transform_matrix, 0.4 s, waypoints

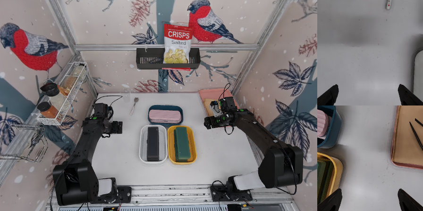R 341 -258 155, 42 12 -90, 20 -98 -4, 88. L 308 329 154, 42 0 -91, 1 -100 1, 91. Camera -128 74 882, 64 -1 -77, -2 -100 1
right matrix: 0.886 0.203 0.418 0.341 0.167 -0.978 0.122 -0.258 0.433 -0.038 -0.900 0.155; gripper: 0.088
left matrix: 0.907 0.011 0.421 0.308 0.014 -1.000 -0.004 0.329 0.420 0.009 -0.907 0.154; gripper: 0.091

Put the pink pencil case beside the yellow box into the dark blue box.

right matrix: 0.908 0.035 0.418 0.323 0.027 -0.999 0.025 -0.296 0.419 -0.012 -0.908 0.152; gripper: 0.089
left matrix: 0.910 0.006 0.415 0.307 0.010 -1.000 -0.007 0.329 0.415 0.010 -0.910 0.155
